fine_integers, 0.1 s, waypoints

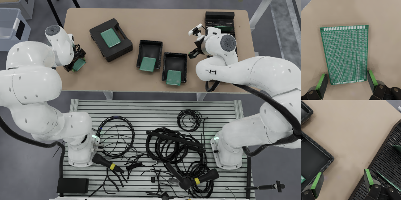R 478 -221 109, 49 19 -85, 61 -77 17, 82. L 424 465 2, 5 -3 -100, 80 -60 5, 82. Camera -215 18 1148, 35 1 -94, 2 -100 -1
47765,-22110,10924,-28233,-10538,-8501,8155,42425,46513,203,27717,13834,473,8200

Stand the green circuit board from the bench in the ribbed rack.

47767,-22109,10927,-28233,-10538,-8502,8154,42629,46316,203,27765,13844,442,8200
